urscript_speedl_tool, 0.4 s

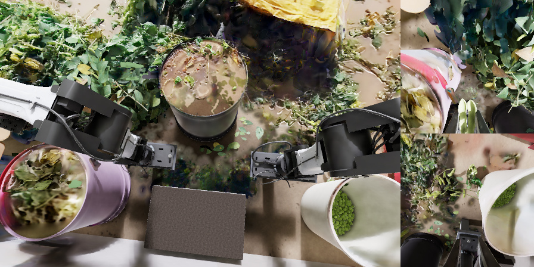R 474 560 76, 4 100 0, 13 -1 -99, 22. L -465 540 180, -21 98 7, 36 0 93, 20. Camera 923, -5 97 24, 100 5 0

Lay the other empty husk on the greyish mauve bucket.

speedl(in_tool([-0.013, -0.135, -0.003, 0.06, -0.01, -0.20]), a=5) # right
rq_move(194) # right
speedl(in_tool([-0.010, -0.140, 0.018, 0.10, -0.09, -0.57]), a=5) # left
rq_move(210) # left
